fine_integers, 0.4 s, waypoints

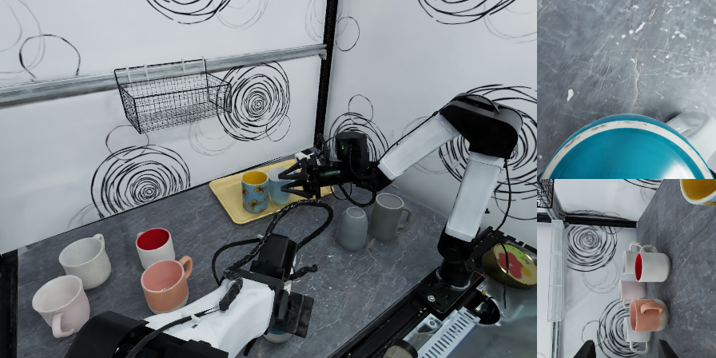R 378 -92 184, 55 82 -17, -1 -19 -98, 41. L 157 92 62, 32 -42 -85, -81 -59 -1, 86. Camera -140 326 615, 69 -49 -54, -58 -82 0
37759,-9204,18394,-17097,4344,-5054,4067,15669,9210,6153,25043,-12792,7223,8620

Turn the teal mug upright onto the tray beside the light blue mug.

37781,-9198,19247,-17186,4465,-4915,4003,15015,9334,7914,24799,-12379,6716,4539
